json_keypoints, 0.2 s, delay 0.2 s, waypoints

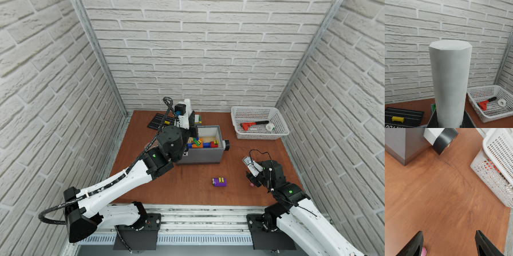R 220 -250 136, 76 10 -65, 50 -72 48, 64. L 303 74 435, 96 -27 7, -28 -95 10, 20. Camera -140 71 865, 65 -1 -76, 0 -100 2
{"right": {"points": [128.7, -261.5, 213.3, 198.5, -219.7, 115.6, 240.5, -280.2, 155.8]}, "left": {"points": [188.2, 106.6, 426.6, 297.7, 54.6, 437.5, 308.9, 92.9, 433.4]}}

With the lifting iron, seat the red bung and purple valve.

{"right": {"points": [126.8, -280.8, 173.7, 149.0, -226.2, 61.0, 215.7, -272.6, 83.2]}, "left": {"points": [151.8, 81.1, 394.9, 253.0, 16.0, 405.4, 265.1, 40.0, 403.5]}}
